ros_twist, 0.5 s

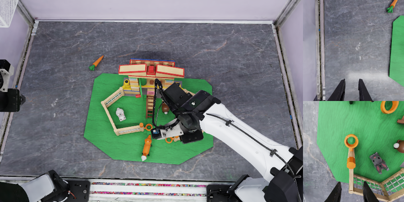R 197 -122 103, 2 0 -100, 97 25 2, 34. L 266 415 196, 41 -1 -91, 1 -100 1, 22. Camera -1 -28 863, 38 3 -93, 3 -100 -2

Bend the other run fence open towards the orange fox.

right_twist: {linear: {x: -0.002, y: 0.007, z: -0.079}, angular: {x: 0.01, y: 0.01, z: -0.01}}
right_gripper: {position: 0.035}
left_twist: {linear: {x: 0.000, y: 0.000, z: 0.000}, angular: {x: 0.00, y: 0.00, z: 0.00}}
left_gripper: {position: 0.022}
